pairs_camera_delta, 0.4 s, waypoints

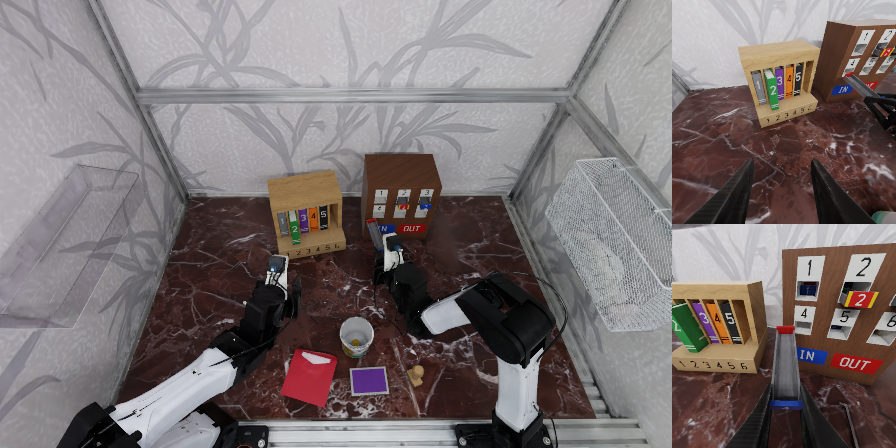R 123 71 955, -25 -64 72, 97 -20 17, 28. L -119 135 833, 14 -46 88, 99 13 -9, 56. Camera 889, 0 -64 -77

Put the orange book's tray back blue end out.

R: position x=+3 y=-8 z=+15 rotation rx=-0.3 ry=-0.2 rz=+1.0 grip=-28 | L: position x=-4 y=-8 z=-3 rotation rx=+1.8 ry=-2.1 rz=-4.1 grip=+1
